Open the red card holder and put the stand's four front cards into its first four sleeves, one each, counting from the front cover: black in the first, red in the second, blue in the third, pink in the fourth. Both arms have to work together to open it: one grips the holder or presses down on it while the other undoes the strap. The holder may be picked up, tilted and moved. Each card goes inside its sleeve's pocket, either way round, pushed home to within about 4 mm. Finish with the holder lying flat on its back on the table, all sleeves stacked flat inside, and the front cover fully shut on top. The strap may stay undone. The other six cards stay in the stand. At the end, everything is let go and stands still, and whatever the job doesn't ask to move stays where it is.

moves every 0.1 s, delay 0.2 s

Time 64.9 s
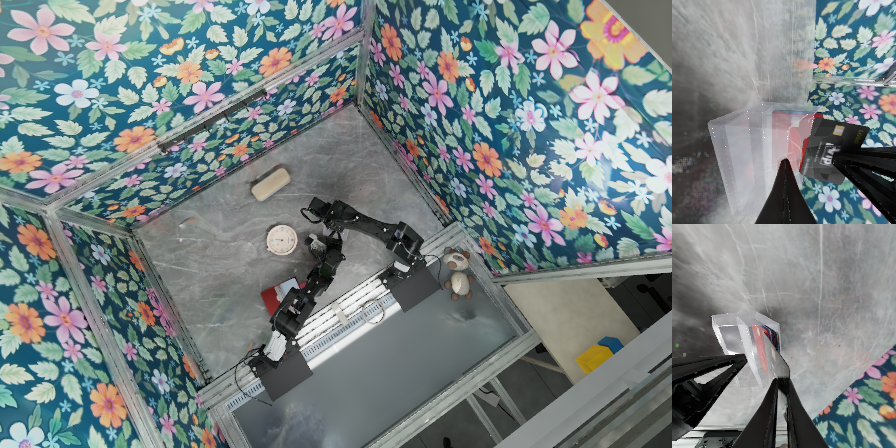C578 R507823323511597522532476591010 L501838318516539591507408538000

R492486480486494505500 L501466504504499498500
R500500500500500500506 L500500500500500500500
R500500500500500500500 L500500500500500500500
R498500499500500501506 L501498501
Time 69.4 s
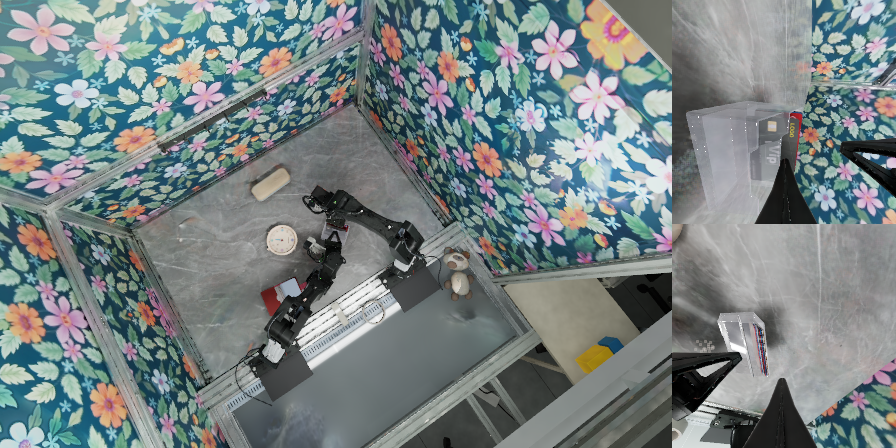C578 R506816324506599509533490594000 L499832314513540591506408539000

R494514481463496516500
R492505481471496515500
R493499484481496512500
R495496486488496508500
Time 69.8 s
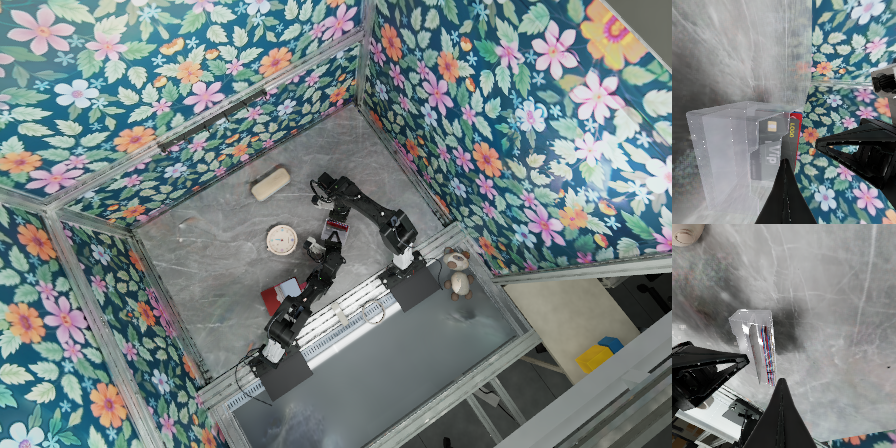C578 R507823324497597477533522592000 L499832314513540591506408539000

R498496489492497504500
R500497491494498502500
R501499492495499501500
R502500492495499501500
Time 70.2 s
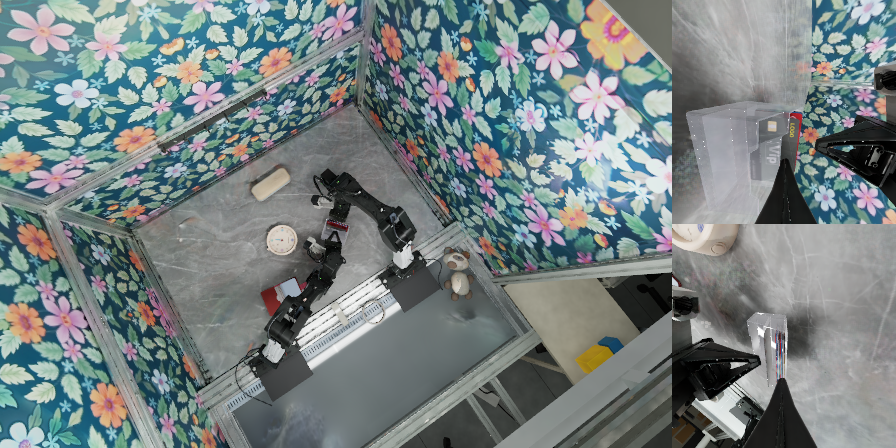C578 R505822322491594468529533590000 L499832314513540591506408539000

R502501493496499500500
R502501495497499500500
R503502497
R502502498
